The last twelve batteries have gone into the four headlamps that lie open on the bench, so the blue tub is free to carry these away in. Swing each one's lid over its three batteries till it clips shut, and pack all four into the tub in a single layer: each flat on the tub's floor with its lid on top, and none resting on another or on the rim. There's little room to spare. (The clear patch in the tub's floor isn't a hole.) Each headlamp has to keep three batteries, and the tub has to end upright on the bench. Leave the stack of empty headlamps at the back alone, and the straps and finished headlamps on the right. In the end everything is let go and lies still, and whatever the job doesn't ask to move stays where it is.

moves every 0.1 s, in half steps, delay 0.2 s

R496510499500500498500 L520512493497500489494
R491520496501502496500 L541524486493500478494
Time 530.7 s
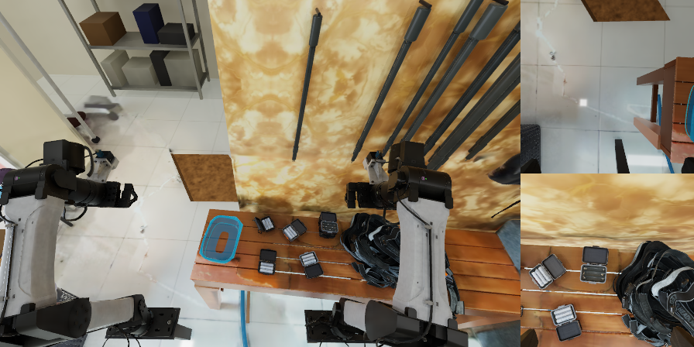C550 R573640339500588548600502496094 L395639340500589545600502497095

R480538489497500495500 L566554475475502459482
R473542485497498495500 L586572470462506445485
R471544484497498495500 L589576473455504435479
R473548485495498495500 L588582479450502430487
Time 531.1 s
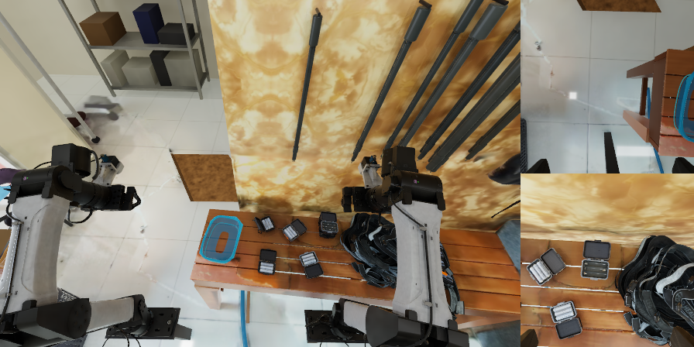C550 R571646337499589545600502498094 L400644338508592539600492497079

R473550485495498495500 L582582477454500437493
R473550485493498494500 L579580473458500444500
R474548487493498496500 L562558474471500460500
R474548487493498496500 L548538483480500472500
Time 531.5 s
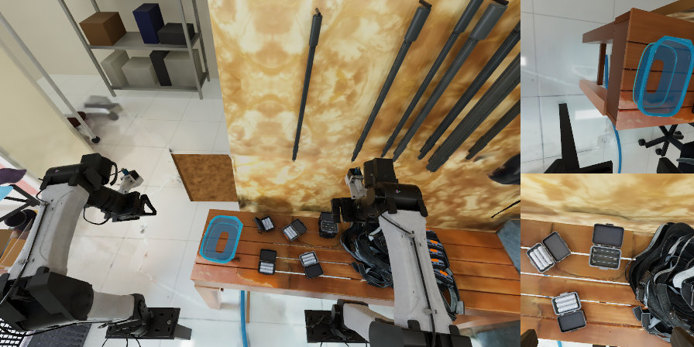C550 R565654334499592540600501502094 L409657336533593517594466500062

R470554486493498496495 L532516496492500482500
R465560485491496496495 L523504498495500486500
R452584480483490496495 L515500500496498491500
R442606477476486496500 L513500499496498491500
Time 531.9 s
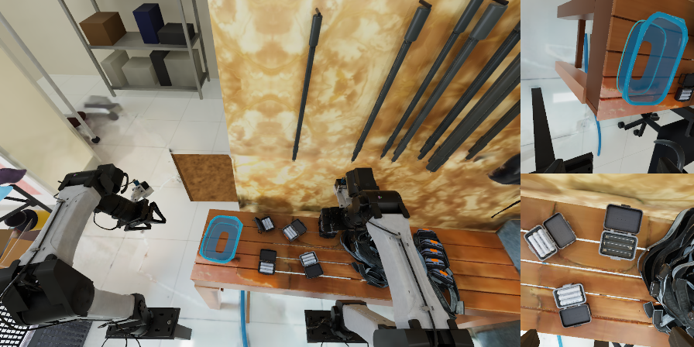C550 R560663331499594533600499506092 L416666332546589505588454506062

R434622469470482497500 L511500497496500493500
R432626468468480496500 L511500497496500493500
R445614472472482497500 L509500496496500493500
R454604476476484496500 L507500496
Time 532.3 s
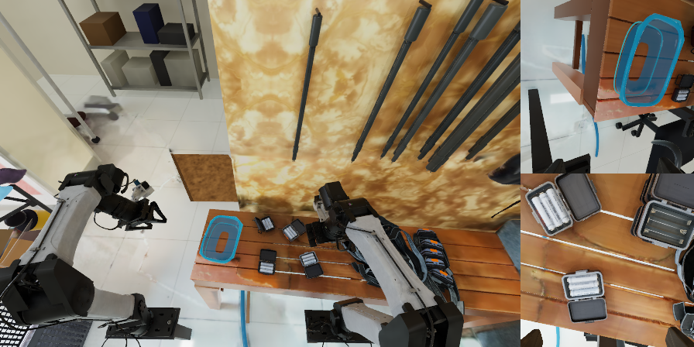C550 R549682324497599517598499518088 L416666333548588505588452506062

R475576483484492498500 L505500497
R487554486490498499500
R498528493
R500514494
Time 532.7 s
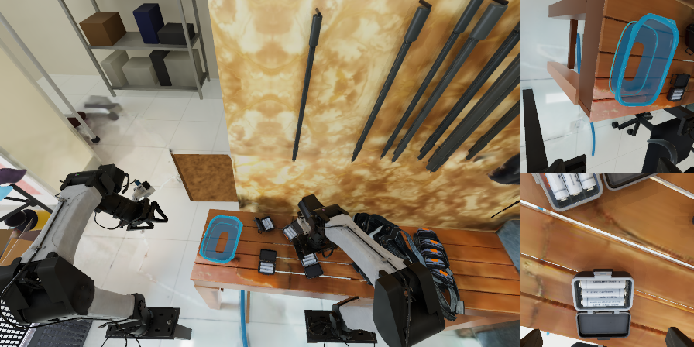C550 R543698320500600503596499527088 L417666333550586505586450507062

R500508492
R501508490494502499500
R501508486492502498500
R501506488494500499500
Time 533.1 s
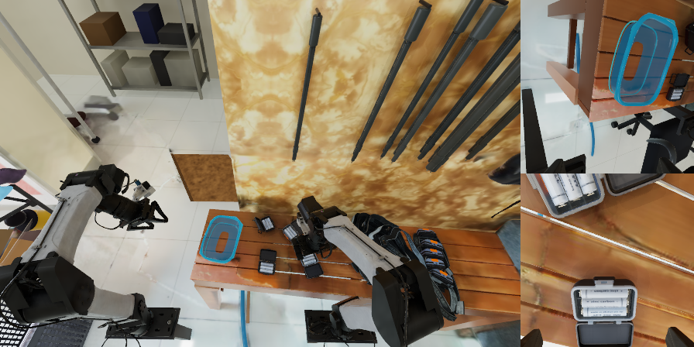C550 R542700321499600504596500527088 L417666333550586505586450507062

R501504490
R500500494
R499500496
hold
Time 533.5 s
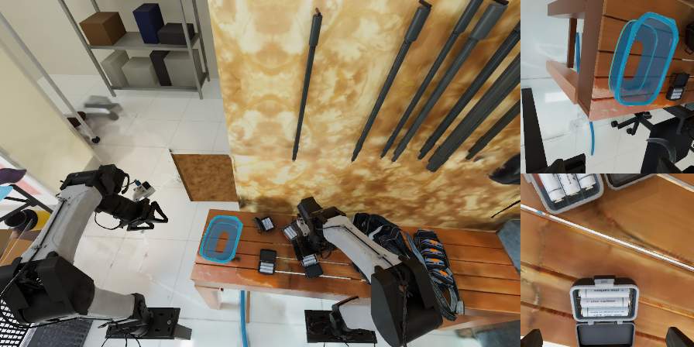C550 R542701320500600503596500526088 L417666333550586504586450507062

hold
hold
hold
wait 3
R498514508501500502500
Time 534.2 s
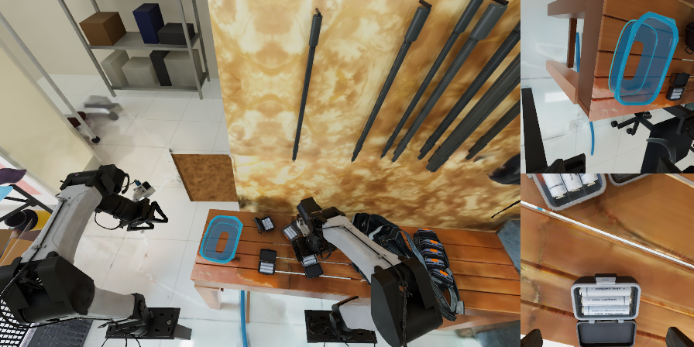C550 R542701319500600502596500527088 L417666333550586504586450507062

R496528516505498503500
R496540516
R498546516504498501500
R498540516
R498534516
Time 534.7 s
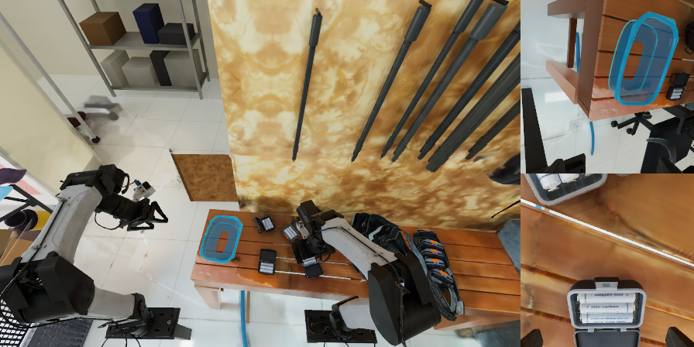C550 R542704318500600501596500527088 L417666333550586504586450507062

R499526514
R499524510504498501500
R499516510
R499510510
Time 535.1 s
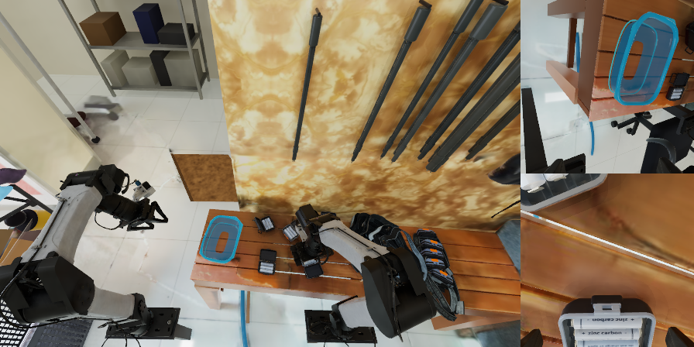C550 R542710318500600501596500527088 L417666333550586504586450507062

R499504510
R499502510
R502502509
R502502509
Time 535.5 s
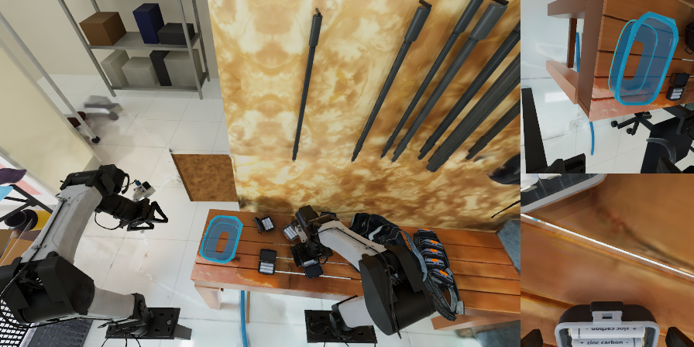C550 R542712319500600501596500527088 L417666333550586504586450507062

R500502506500498500469
R499502504500498500469
R499500504500498500484
R499500504500500500495
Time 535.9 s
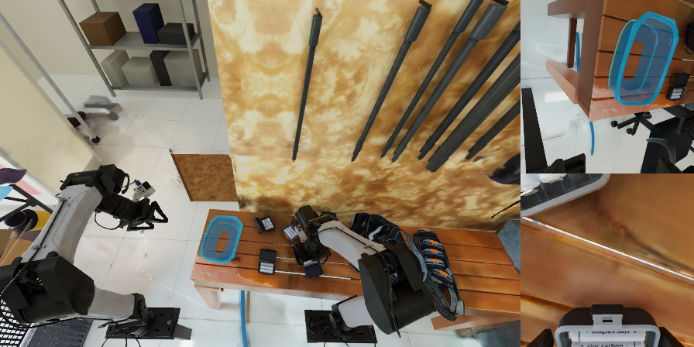C550 R542712319500600501596500528073 L417666333550586504586450507062

R499500504500500500495
hold
R497478495500512502506 L513502514508484500500
R493456486498524501500 L528502530516468500500
R483448438493540502500 L561508520524456496500
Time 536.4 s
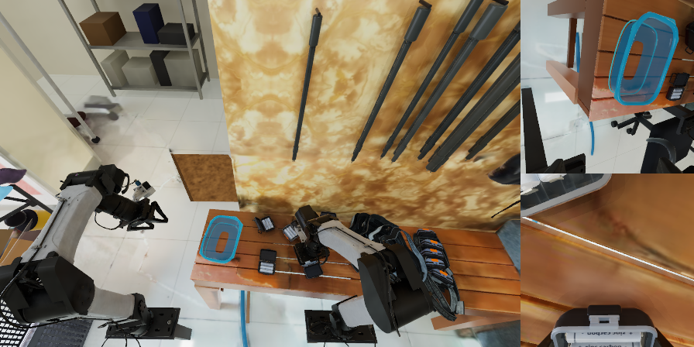C550 R542712319500600501596500528061 L418666333550586504586450508062

R474446392491552504500 L586504511533446492500
R447436375488562507500 L603508499539438485500
R434432378483572510500 L608506505545428478500
R424434411476582506500 L615490517553422462500
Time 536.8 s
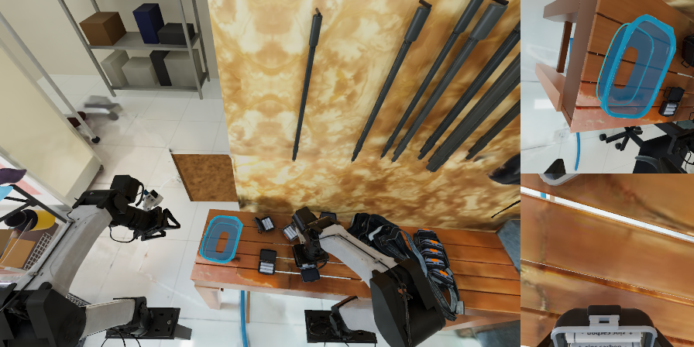C550 R538705312497600501599502515061 L429672328549586515584449518062

R416432440472588503500 L623472529561418447500
R415432485473592501500 L644440528561420421500
R417434512469590498500 L659412524561424398500
R429438552472582495500 L662404502548432384500
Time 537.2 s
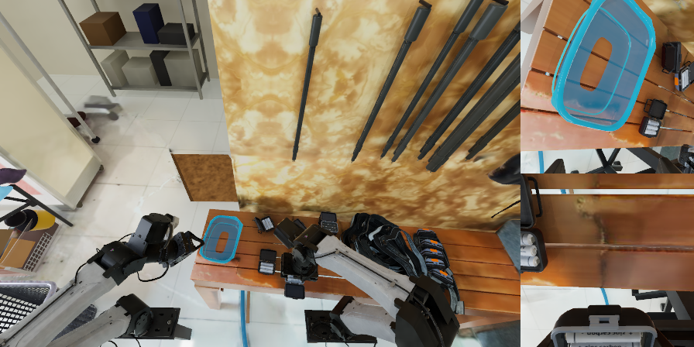C550 R524695300492599494599507485061 L450680318551576540575437523062

R439438579474574496500 L659406482535440377500
R449446603482560498500 L627444472524450395500
R456450609486548499500 L600478463516456413500
R474466578488532497500 L568490476513464433500
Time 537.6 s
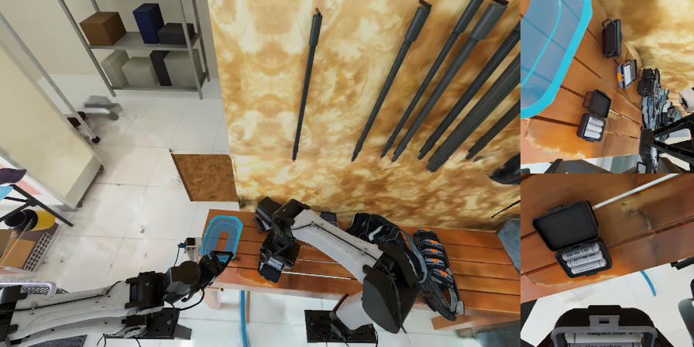C550 R509686312488598486587504450061 L476683309564548560547414518062

R488480548490522498500 L545482495509472447500
R506490510489514495500 L523446522506474450500
R510488494491510496500 L513438522504480458500
R509488490495508497500 L508446517504486468500
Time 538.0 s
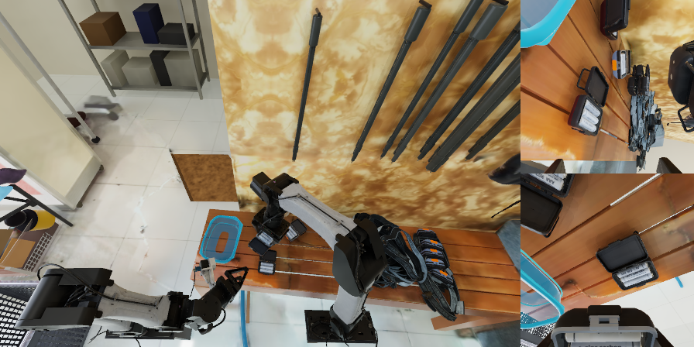C550 R503683328485598486578503438061 L486693302564535569533407517062

R506488491497506497500 L505460514503490478500
R506488493497506497500 L503468511502492484500
R506488493497506497500 L502474509503494486500
R505490495496506499500 L502478507503496488500
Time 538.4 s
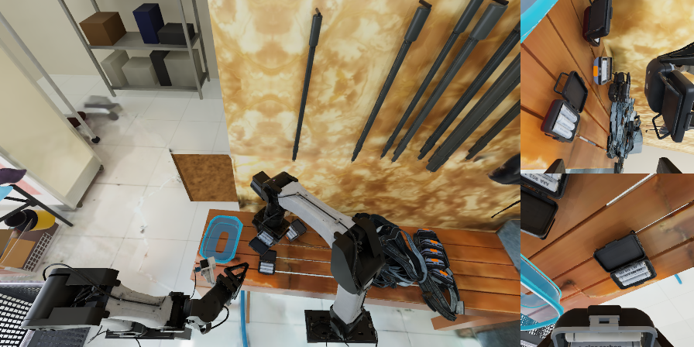C550 R504683327485598484577501436061 L487689304563528572522404518062

R503494495 L503482503502498492500
R503496497 L501492502
hold
hold
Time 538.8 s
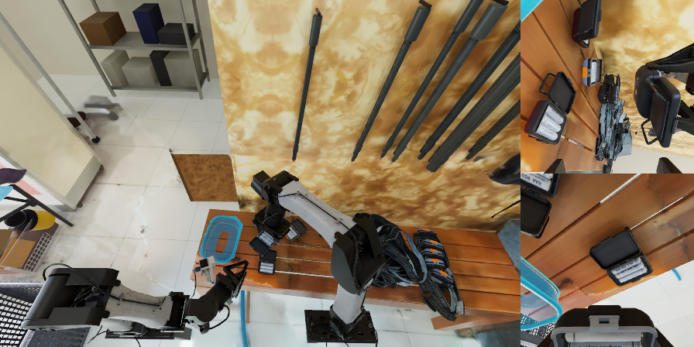C550 R504682327486597483576499435061 L488686305563524574516403517062

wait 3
L520496509500504498500
L538494520501508496500
L548506537500506502500
L550518546498506510500
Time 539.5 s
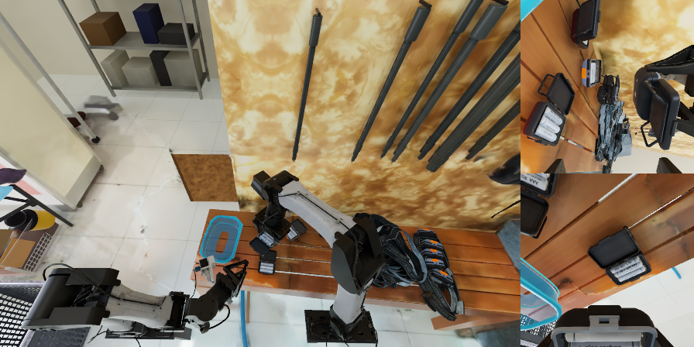C550 R504682326486597482575499434061 L488686305563523574516403517062

L545492542498506508500
L539464535499506504500
L539436524500508498500
L542414521501510490500
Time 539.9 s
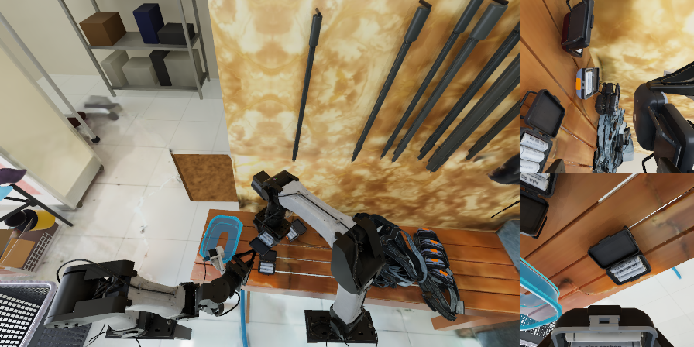C550 R504682326486597482575499434061 L493686313562525575517403518062

L547436533502508490500
L553470542501506494500
L546526540498504508500
L539560535497504514500
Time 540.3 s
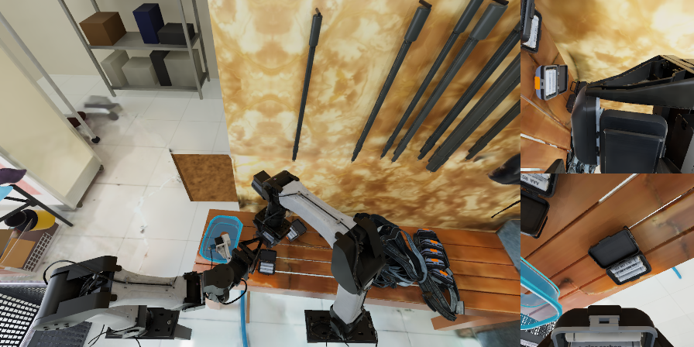C550 R504682326486597482575499434061 L500673320564519575511402516062

R497500497 L529542524498504510491
R490498491 L522530518498504510491
R482496481494496509500 L514528510495506511483
R477494478491496510500 L511532507495506511489
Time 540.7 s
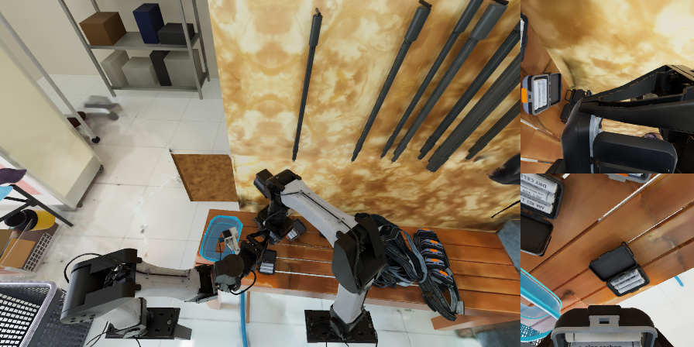C550 R508682330490599487574499433061 L505675326562518576511402515058

R475494475489496512500 L509534504493506511492
R476494473489498512500 L508538502493506513500
R476494473489498512500 L508538502493506513500
R474494473489498512500 L508540502493506513500
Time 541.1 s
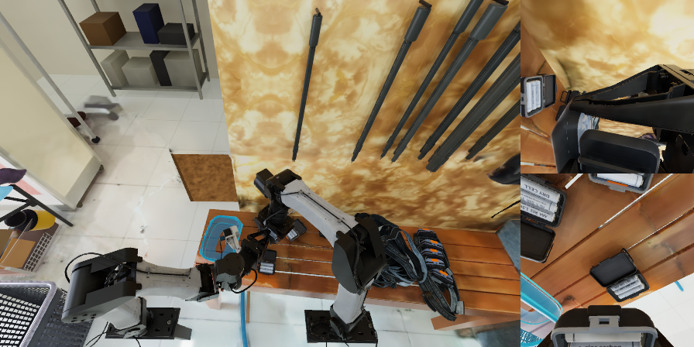C550 R508683331491599488574499433061 L506674326562517576510401514046

R474494473489496512509 L508540502493506513474
R476494473489496512500 L508540502493506513474
R474494473488498514500 L508542502492506515479
R474494473488498514500 L508542502492506515479
R474494473488498514500 L508542502492506515479
